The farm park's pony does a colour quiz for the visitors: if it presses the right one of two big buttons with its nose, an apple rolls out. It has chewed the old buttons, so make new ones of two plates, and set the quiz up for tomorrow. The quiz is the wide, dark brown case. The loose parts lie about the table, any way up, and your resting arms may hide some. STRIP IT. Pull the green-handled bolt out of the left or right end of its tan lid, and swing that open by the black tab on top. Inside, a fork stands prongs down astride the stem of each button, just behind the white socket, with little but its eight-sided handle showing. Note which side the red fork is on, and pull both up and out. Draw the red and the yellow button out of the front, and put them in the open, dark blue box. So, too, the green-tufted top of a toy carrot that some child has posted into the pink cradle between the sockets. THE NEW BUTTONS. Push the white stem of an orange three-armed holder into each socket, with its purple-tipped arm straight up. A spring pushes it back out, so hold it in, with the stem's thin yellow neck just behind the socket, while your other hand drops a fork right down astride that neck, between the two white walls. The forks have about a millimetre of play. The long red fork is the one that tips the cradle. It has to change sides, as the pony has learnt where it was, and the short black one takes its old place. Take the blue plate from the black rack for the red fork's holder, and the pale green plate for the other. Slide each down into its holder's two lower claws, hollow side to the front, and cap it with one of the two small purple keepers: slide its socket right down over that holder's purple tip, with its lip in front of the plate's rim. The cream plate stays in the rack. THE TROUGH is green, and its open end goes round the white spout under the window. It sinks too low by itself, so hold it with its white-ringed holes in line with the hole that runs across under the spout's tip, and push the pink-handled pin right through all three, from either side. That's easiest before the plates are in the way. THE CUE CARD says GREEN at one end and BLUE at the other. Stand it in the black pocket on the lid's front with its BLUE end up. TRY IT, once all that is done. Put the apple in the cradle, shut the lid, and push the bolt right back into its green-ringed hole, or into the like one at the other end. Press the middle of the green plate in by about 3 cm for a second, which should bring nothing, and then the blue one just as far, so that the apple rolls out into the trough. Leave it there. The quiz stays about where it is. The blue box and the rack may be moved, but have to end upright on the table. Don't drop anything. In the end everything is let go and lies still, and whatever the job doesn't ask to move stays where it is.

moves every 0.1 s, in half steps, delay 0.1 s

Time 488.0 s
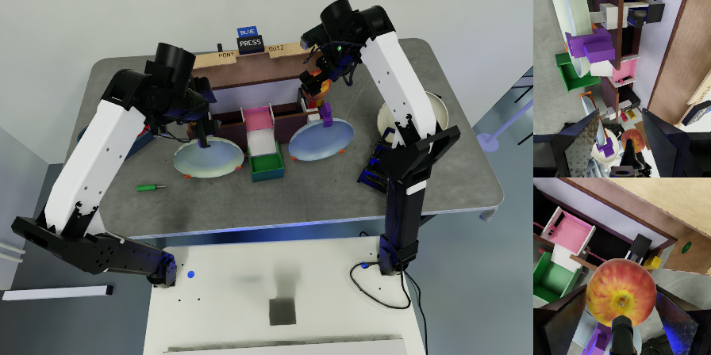C562 R528644396477590537579495562069 L469634366529579554481450584048

R449488501511498509490 L444498490504494521500
R454498508510500507490 L452502494503496520500
R447506513511500509490 L449504494503496522500
R430512512511498511490 L439502491503494525500
R450502510508498509490 L455502493501496518500
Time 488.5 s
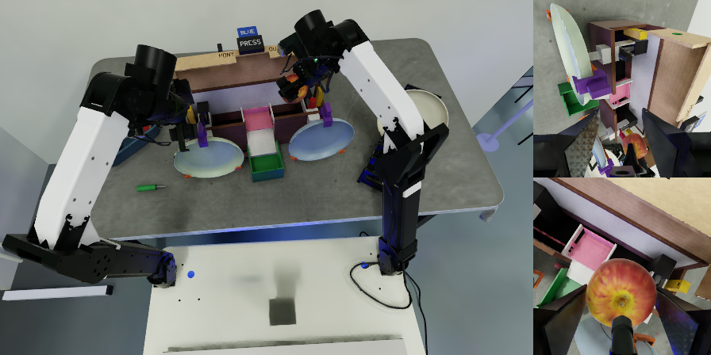C562 R513649396471587539577497564069 L457633364515580558486444582048

R455502516511500509490 L461504495501496516500
R448508518513500510490 L461504495501496518500
R434516520513500513490 L453502492503496520500
R453504515510500510490 L466504494501496516500
R459506517513502510490 L471502495500496513500
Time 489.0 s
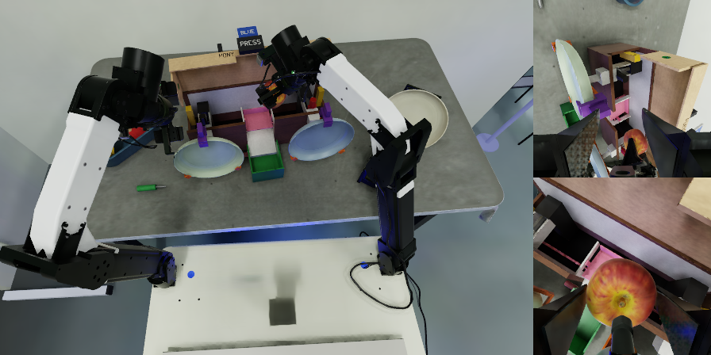C562 R501656398466584542575498566069 L449632363506581559490442581048

R454514520516502512490 L470504497500496513500
R442524523516502515490 L464502495501496516500
R458502518513500513490 L474502495500498513500
R479514517511502509490 L476502495499498512500
R493528512509502504490 L475504496500496510500
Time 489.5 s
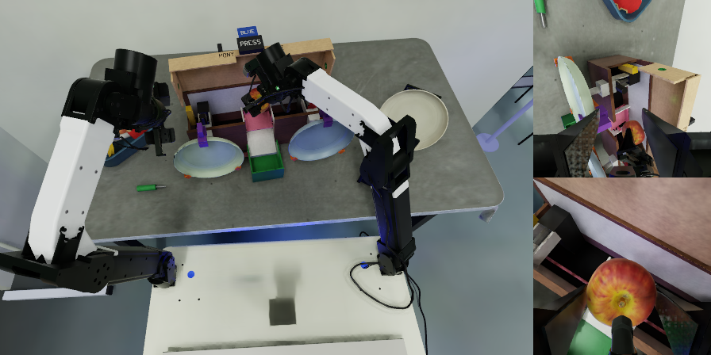C562 R492665401461580546575499566069 L444632362501581559492441581048

R494522511509502504490 L475504496500496510500
R496508512508502506490 L481502498501498508500
R497504510508502506490 L486502499501498508500
R498504509508502506490 L487502500501498508500
R498500509508502503490 L487500500500498507500
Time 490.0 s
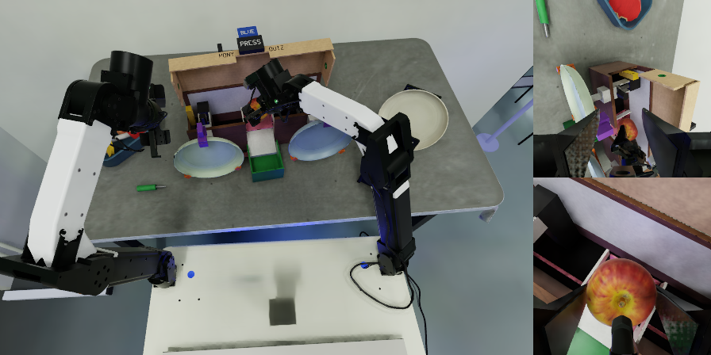C562 R492676401461580546576499565069 L442632361498581559493441580048

R498486509509502504490 L490502500501498506500
R500488507508502503490 L491502498
R501492506505502504490 L493502500
R502498504 L492500501
R503502502 L494500501
